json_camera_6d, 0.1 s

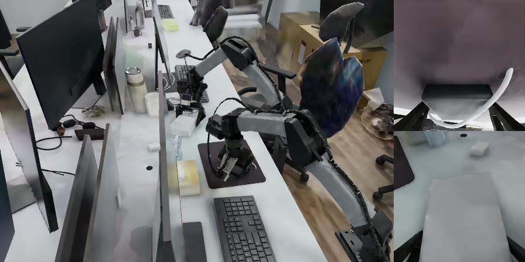R -44 -40 1428, -29 91 -30, -93 -19 32, 93. L 152 131 1186, 19 64 74, -79 -35 50, 80. Camera 801, 0 -82 -57
{"right": {"position": [-0.044, -0.040, 1.428], "rotation": [-0.234, -0.370, -0.899, -0.927, -0.195, 0.321], "gripper": 0.093}, "left": {"position": [0.152, 0.131, 1.186], "rotation": [-0.585, 0.682, -0.438, -0.788, -0.352, 0.504], "gripper": 0.080}}

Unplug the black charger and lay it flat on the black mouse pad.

{"right": {"position": [-0.046, -0.043, 1.426], "rotation": [-0.228, -0.370, -0.901, -0.927, -0.201, 0.317], "gripper": 0.093}, "left": {"position": [0.153, 0.135, 1.188], "rotation": [-0.582, 0.682, -0.443, -0.788, -0.340, 0.513], "gripper": 0.080}}
